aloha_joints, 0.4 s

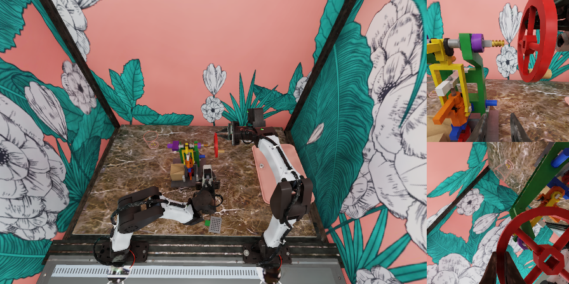R joints 11 102 97 -36 -55 97, 420 -89 299, 27 89 -38, -74 -5 -67, 10. L joints -69 116 56 71 -73 10, 305 -40 190, 100 8 5, 8 -100 1, 28. Camera -122 -60 910, 63 -1 -78, 1 -100 2
[-1.210, 2.031, 0.973, 1.247, -1.280, 0.176, 0.30, 0.187, 1.779, 1.689, -0.635, -0.959, 1.701, 0.10]

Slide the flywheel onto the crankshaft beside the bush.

[-1.210, 2.031, 0.973, 1.247, -1.280, 0.176, 0.30, 0.229, 1.760, 1.658, -0.558, -0.925, 1.765, 0.00]
